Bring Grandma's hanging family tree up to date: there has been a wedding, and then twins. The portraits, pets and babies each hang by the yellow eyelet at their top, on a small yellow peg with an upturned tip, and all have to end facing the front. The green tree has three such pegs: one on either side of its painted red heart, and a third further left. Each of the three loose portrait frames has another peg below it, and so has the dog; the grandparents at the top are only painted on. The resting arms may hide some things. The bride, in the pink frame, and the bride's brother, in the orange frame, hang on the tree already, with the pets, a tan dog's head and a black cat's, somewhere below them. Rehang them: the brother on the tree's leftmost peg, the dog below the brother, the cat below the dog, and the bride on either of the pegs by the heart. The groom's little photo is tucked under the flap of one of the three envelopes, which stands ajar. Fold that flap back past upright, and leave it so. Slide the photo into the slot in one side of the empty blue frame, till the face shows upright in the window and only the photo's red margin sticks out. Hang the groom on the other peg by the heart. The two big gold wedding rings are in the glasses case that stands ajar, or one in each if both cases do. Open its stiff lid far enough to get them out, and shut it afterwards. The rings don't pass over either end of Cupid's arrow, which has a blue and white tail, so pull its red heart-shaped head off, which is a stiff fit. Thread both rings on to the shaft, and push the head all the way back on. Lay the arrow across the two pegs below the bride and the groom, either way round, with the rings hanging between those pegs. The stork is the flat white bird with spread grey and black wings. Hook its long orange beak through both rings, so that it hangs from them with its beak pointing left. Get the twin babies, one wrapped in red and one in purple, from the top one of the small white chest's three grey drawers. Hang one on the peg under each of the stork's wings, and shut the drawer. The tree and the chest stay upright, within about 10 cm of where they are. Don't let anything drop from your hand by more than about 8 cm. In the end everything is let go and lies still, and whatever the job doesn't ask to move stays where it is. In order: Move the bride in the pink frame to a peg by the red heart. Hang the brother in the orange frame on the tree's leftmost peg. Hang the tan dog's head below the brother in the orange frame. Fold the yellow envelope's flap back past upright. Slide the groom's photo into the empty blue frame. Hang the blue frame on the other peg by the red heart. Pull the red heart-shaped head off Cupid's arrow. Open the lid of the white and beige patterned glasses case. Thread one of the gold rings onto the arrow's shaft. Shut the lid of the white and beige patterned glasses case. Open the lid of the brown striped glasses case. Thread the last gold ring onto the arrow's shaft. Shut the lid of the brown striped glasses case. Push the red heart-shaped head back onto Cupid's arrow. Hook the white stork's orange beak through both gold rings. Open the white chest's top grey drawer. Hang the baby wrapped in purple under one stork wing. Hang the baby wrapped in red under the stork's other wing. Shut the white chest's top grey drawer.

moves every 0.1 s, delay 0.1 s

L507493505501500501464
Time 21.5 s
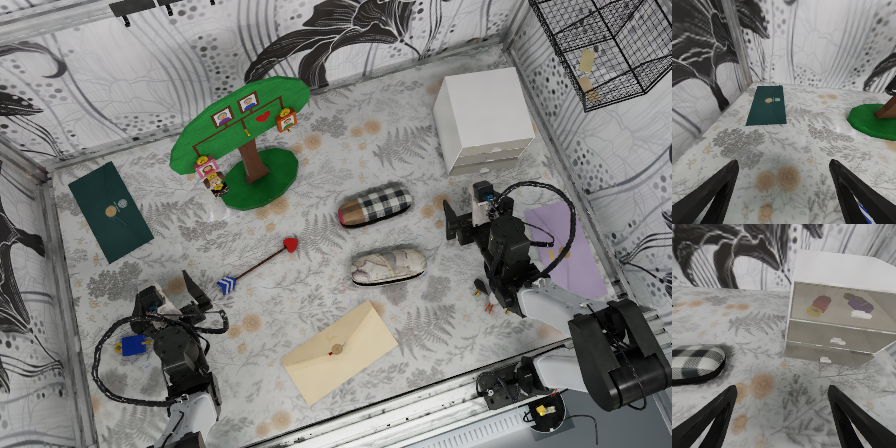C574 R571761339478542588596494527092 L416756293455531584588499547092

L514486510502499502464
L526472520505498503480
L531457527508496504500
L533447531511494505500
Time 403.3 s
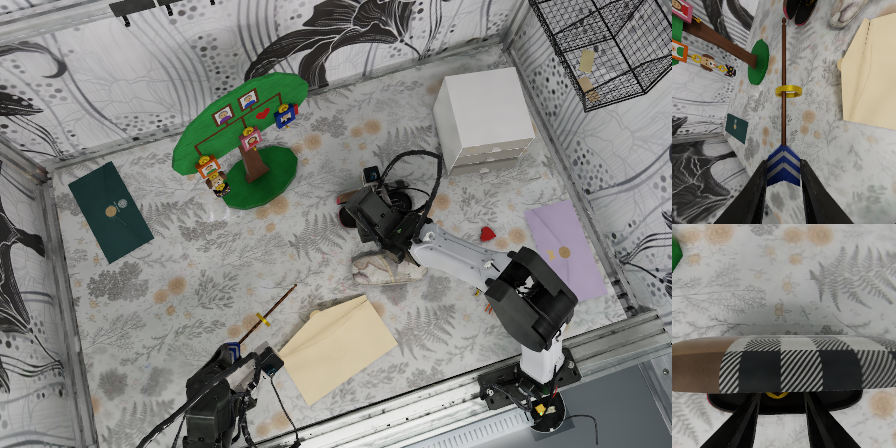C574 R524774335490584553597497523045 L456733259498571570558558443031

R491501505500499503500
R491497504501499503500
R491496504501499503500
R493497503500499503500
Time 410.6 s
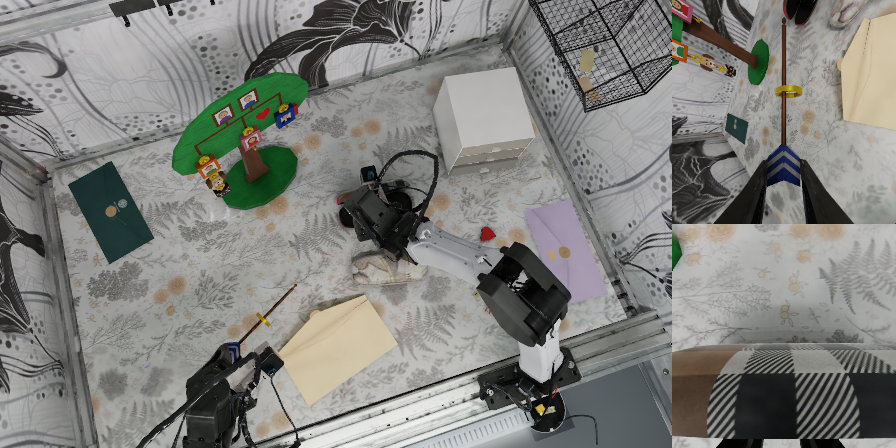C574 R522777336487584553597499524031 L456733259498571570558558443031

R505455479
R504455478
R506458478
R502466480496502505490
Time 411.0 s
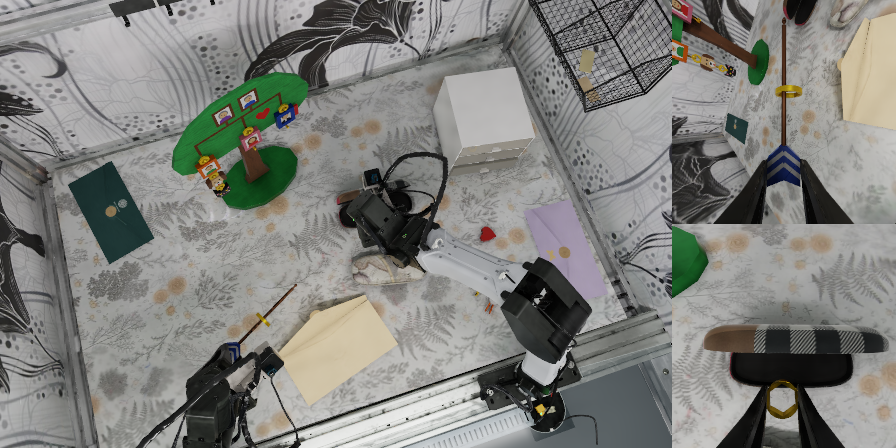C574 R523768331487584552597499526031 L456733259498571570558558443031

R497472482492502509490
R490474482487502515490
R483472481484501520490
R477465481483501524490
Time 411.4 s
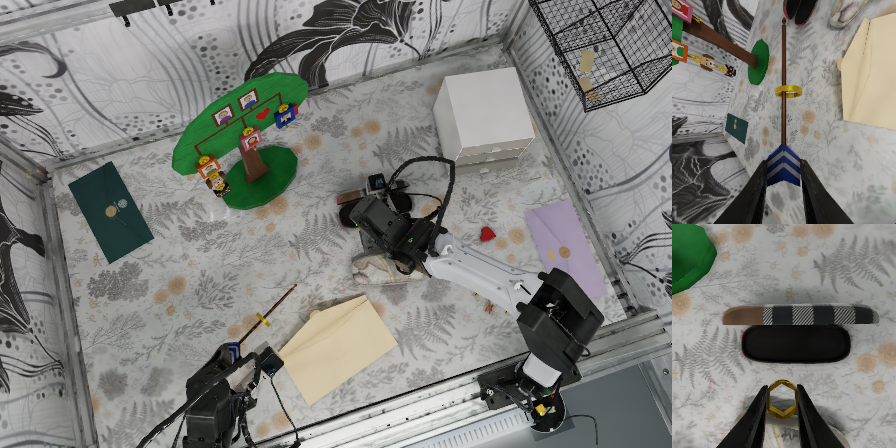C574 R523763323483588544597506525031 L456733259498571570558558443031

R476461483483501526490
R475460483482501527490
R475462481482500527490
R475462481482500527490
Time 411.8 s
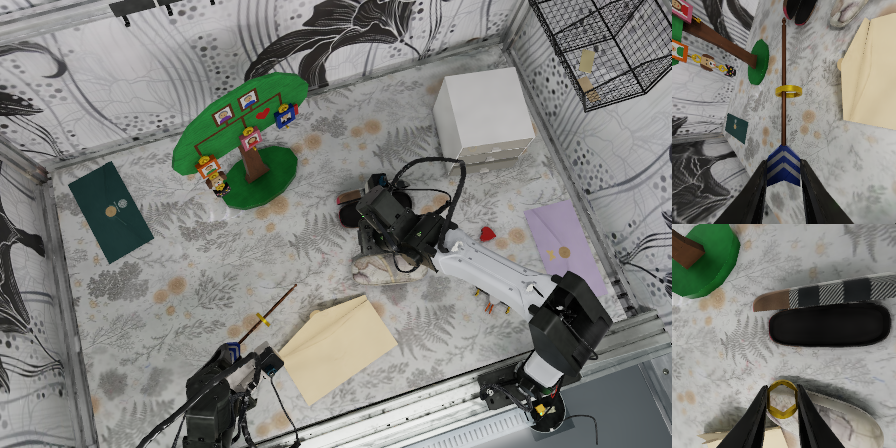C574 R518759318466590528594529519031 L456733259498571570558558443031

R475460480482500527490
R475459481482500527490
R474459481482500528490
R474459481482500528490
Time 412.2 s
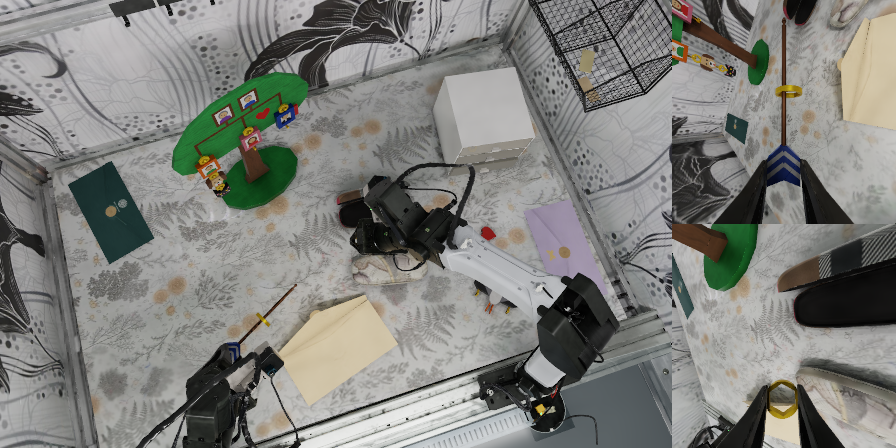C574 R514755313451586514587548511031 L456733259498571570558558443031

R475460480482499528490
R476461480482499528490
R476460480482499528490
R476458481483499529490
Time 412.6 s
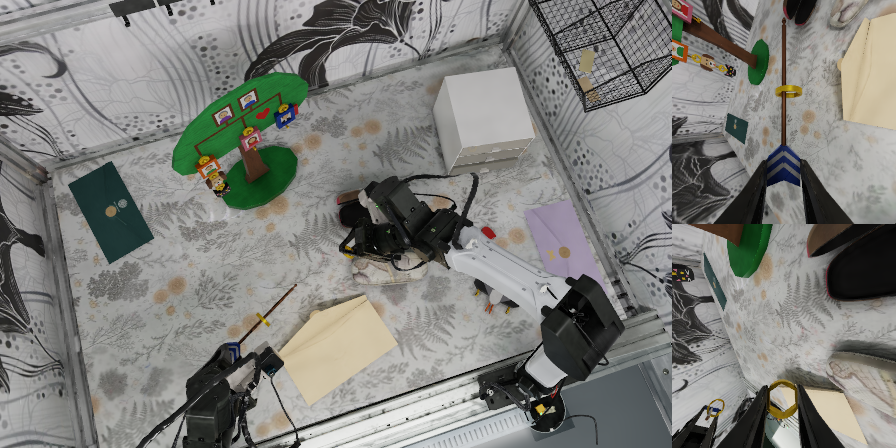C574 R507750307432573497573568496031 L456733259498571570558558443031

R475455482483499529490
R476454483483499530490
R475452483484499530490
R476453482486498528490
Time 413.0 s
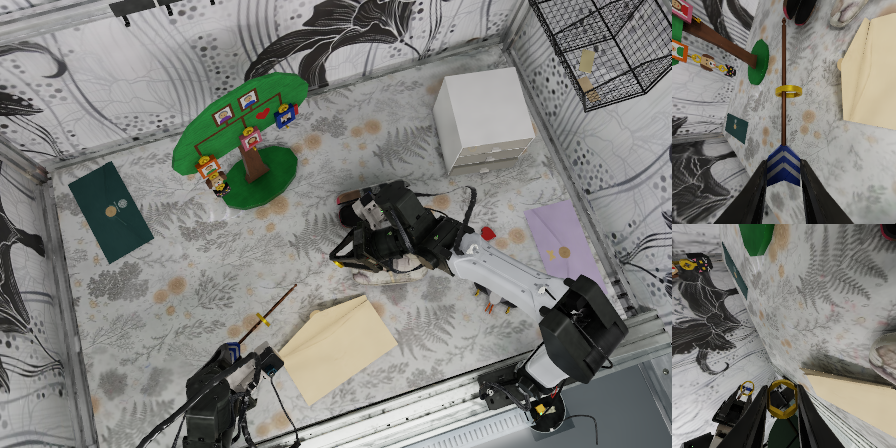C574 R502746301418556487558579479031 L456733259498571570558558443031

R476453483489498525490
R478454485493498523490
R483459488497497518490
R486465489500497514490
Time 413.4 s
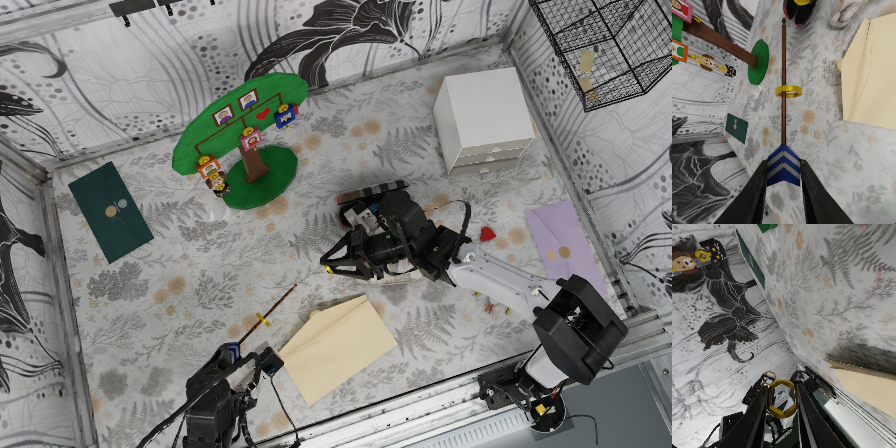C574 R497742297410539482543583465031 L456733259498571570558558443031

R487468491502497511490
R488473489502497509490
R489477489502498507490
R490479490502498506490
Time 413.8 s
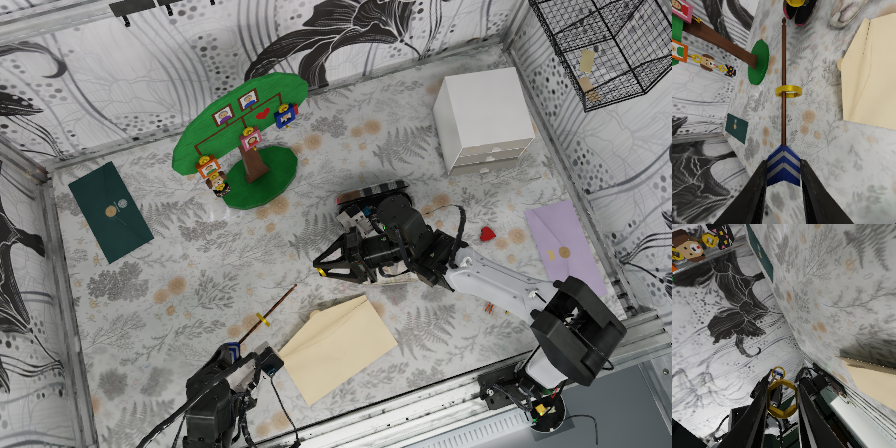C574 R494739296408534481539585464031 L456733259498571570558558443031

R490481491503499506490
R492481494503499506490
R494482496503499506490
R495483498503499505490
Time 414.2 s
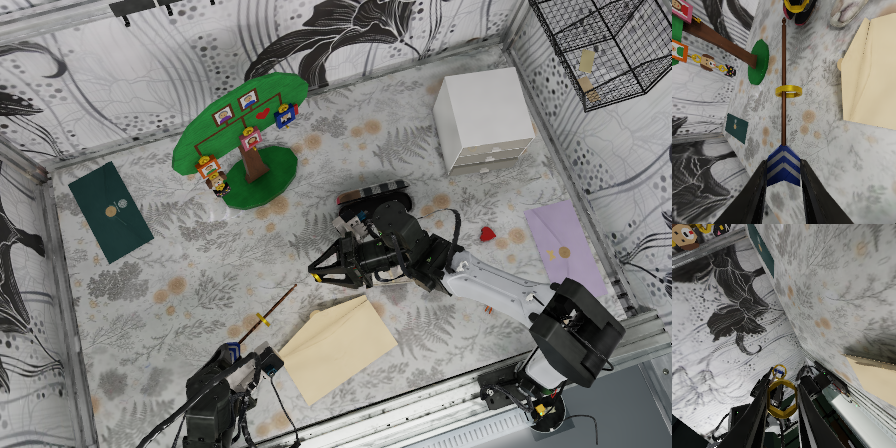C574 R492738293408532480538585464031 L456733259498571570558558443031

R496484499503499505490
R496484499503499504490
R496484499503499504490
R496484499503499504490
R496484498503499504490
R496484499503499504490
R496484499503499504490
R497484499503500504490
R497484499503500504490
R497485499503499504490
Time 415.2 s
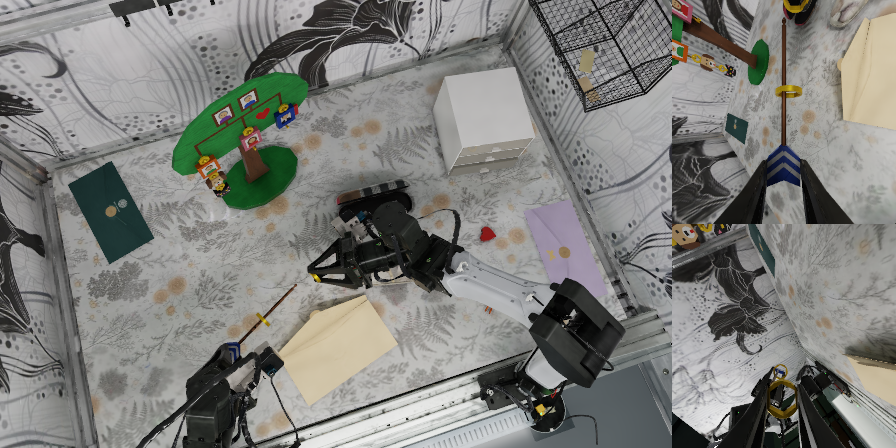C574 R492737293407532480537585464031 L456733259498571570558558443031

R497484499503499505490
R497484499503499505490
R497484499503499505490
R497485499503499504490
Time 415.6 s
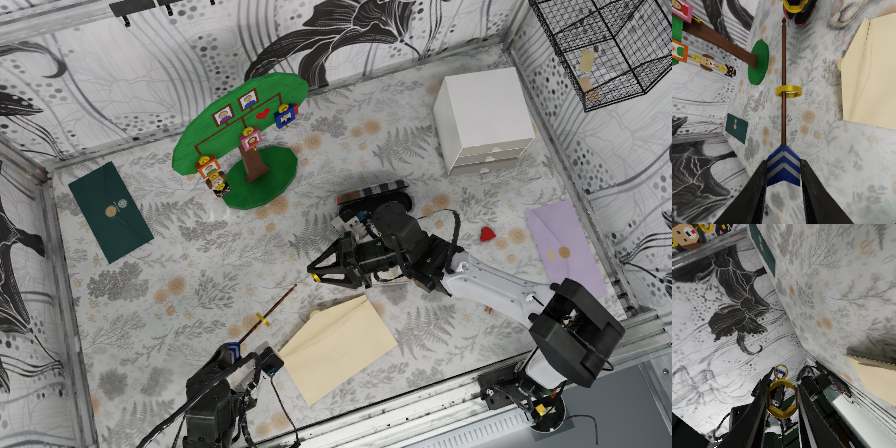C574 R492737293407532480537585464031 L456733259498571570558558443031

R497485499503499504490
R498486499503499504490
R498486499503499504490
R498486498503499504490
R498487498503499503490
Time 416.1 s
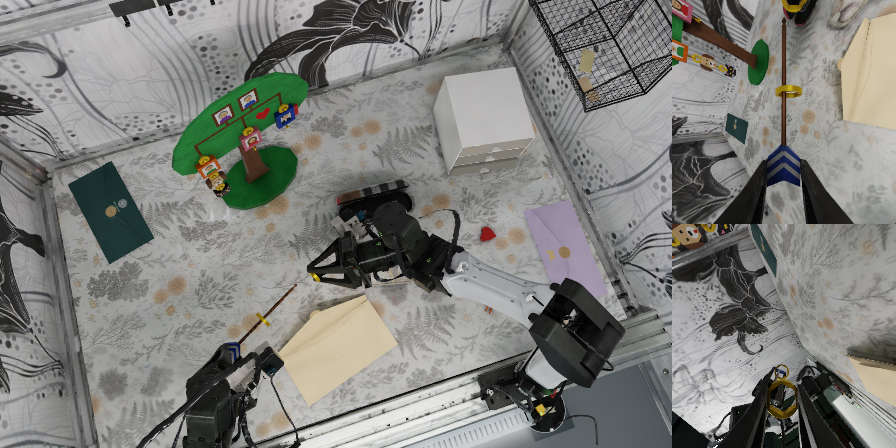C574 R491737293407531480536586464031 L456733259498571570558558443031

R498487498503499503490
R498487498503499503490
R498487499503499503490
R498487499503499503490
R498483499502499503490
R497478499502499503490
R497479499502499503490
R497481499502499503490
R499488499
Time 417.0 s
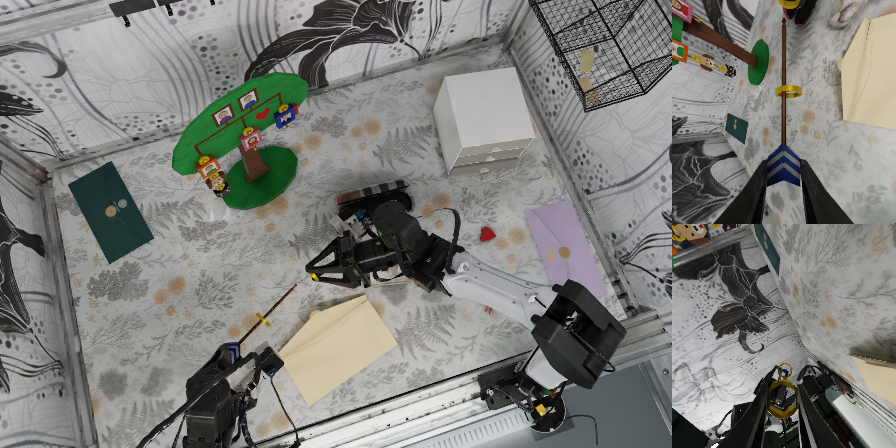C574 R491735293407530480536587465031 L456733259498571570558558443031

R500494499
R500497499
R500497499
R500497499
R500498499
R500498499
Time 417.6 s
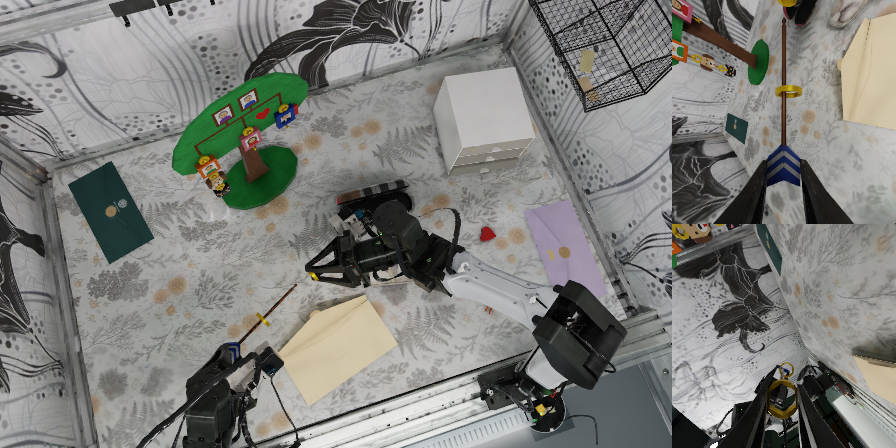C574 R491734293407530480535587466031 L456733259498571570558558443031

R500498499
hold
hold
hold
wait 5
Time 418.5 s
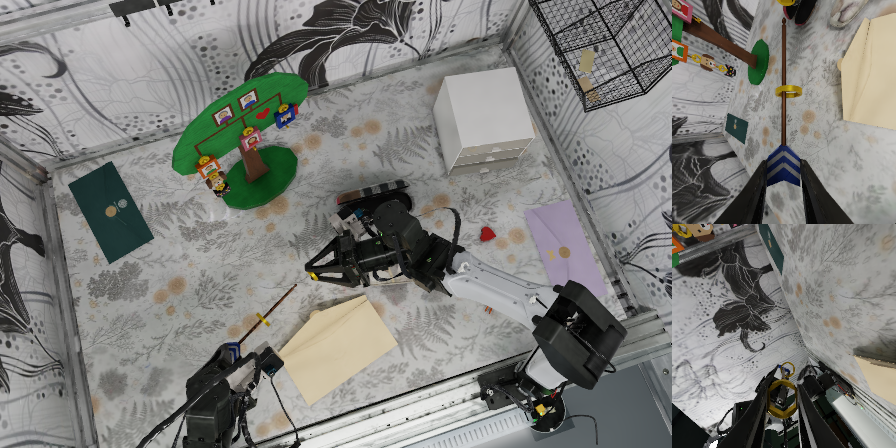C574 R491734293406529480534588466031 L456733259498571570558558443031

hold
R496501497
R492502495
R490502494
R491503496
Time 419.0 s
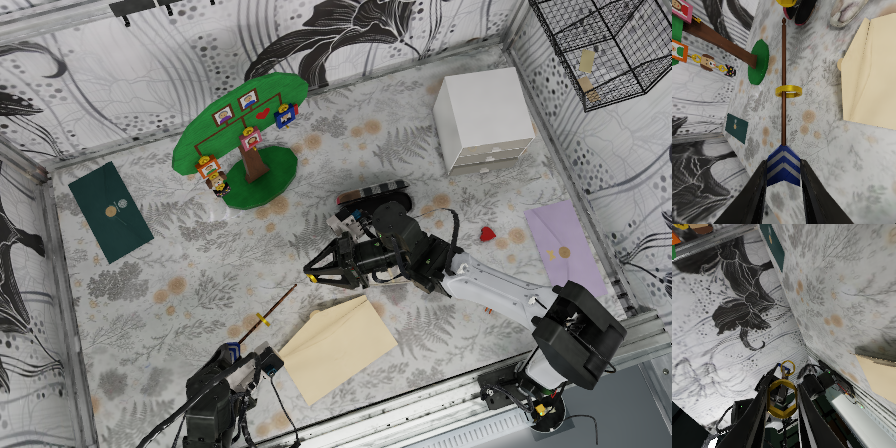C574 R490733292406528479534588467031 L456733259498571570558558443031

R491505500
R490506502500503498490
R489506501499503498490
R488507501499503498490
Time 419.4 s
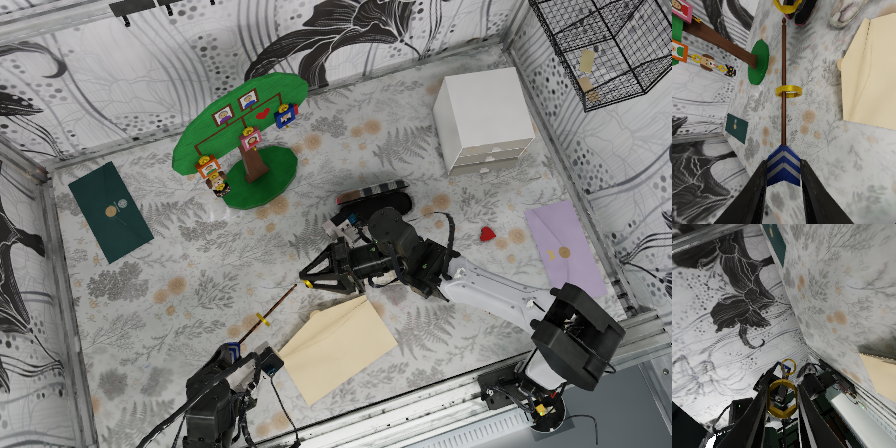C574 R488733289407528478534588468031 L456733259498571570558558443031

R489506503499503499490
R491504505
R493502506
R494502506
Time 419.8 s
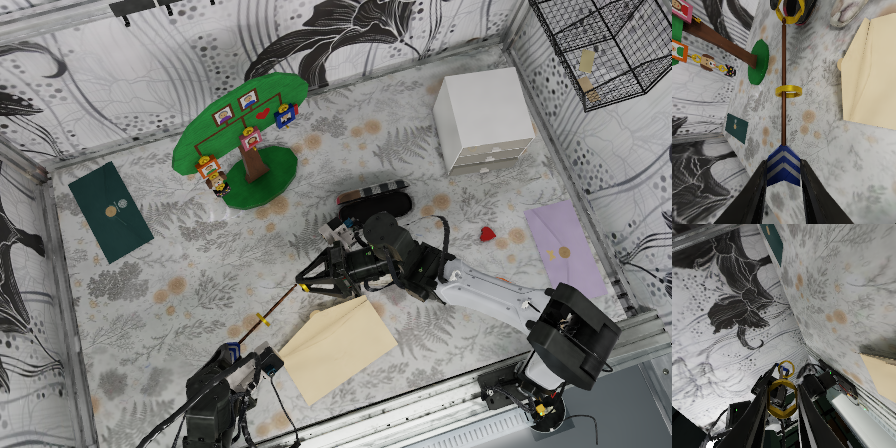C574 R487734288407528478535588467031 L456733259498571570558558443031

R494503506
R494503506
R494503506
R494503505
R494503505
R494503505
R494503505
R494503506
R494503506
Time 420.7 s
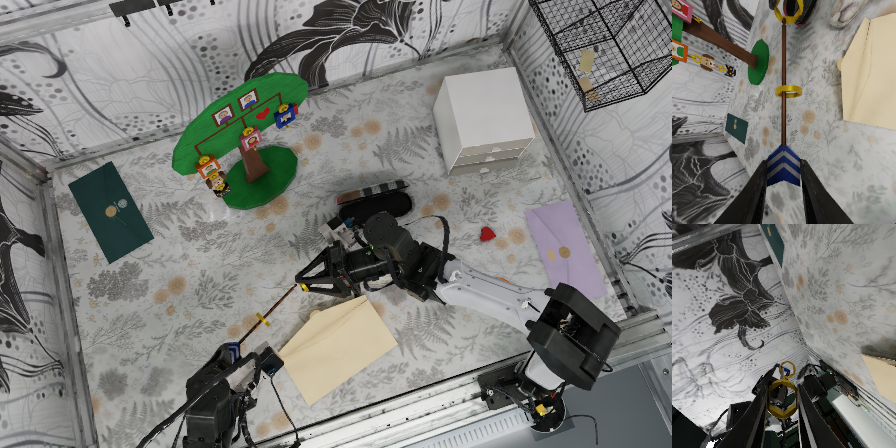C574 R486734288406528479534588467031 L456733259498571570558558443031

R495502505
R496499504
R496498504
R496499504
R496498504
R496499504
R496498504
R496498504
R496498504
R496498504
R496498504
R496499503
